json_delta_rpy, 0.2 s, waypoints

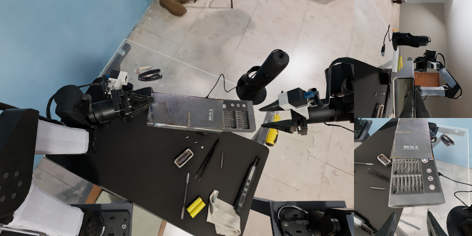R 278 -167 117, 7 84 -54, 100 -9 -1, 41. L 326 153 120, 28 -96 -4, 1 -4 100, 2. Camera 118 85 587, 32 -2 -95, -1 -100 2

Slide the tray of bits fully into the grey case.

{"right": {"position": {"x": -3.0, "y": -1.4, "z": -14.3}, "rotation": {"roll": -0.4, "pitch": -0.7, "yaw": -0.2}}, "left": {"position": {"x": -0.3, "y": -0.1, "z": -0.1}, "rotation": {"roll": 0.0, "pitch": 0.1, "yaw": 0.0}, "grip": 0.00}}
